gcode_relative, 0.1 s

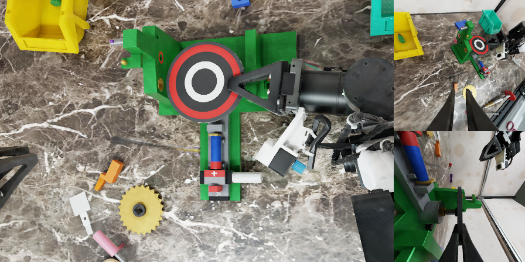R 404 -47 91, 11 99 0, 0 0 100, 7. L 296 216 201, 50 -50 -71, -47 -84 27, 20. Camera 299 -189 692, 7 32 -95, 3 -95 -32

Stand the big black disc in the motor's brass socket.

T1 G91 G1 X0.0 Y-0.2 Z-0.9 A0.0 B0.0 C0.0 S0.0
T2 G91 G1 X0.0 Y0.0 Z0.0 A0.0 B0.0 C0.0 S19.0
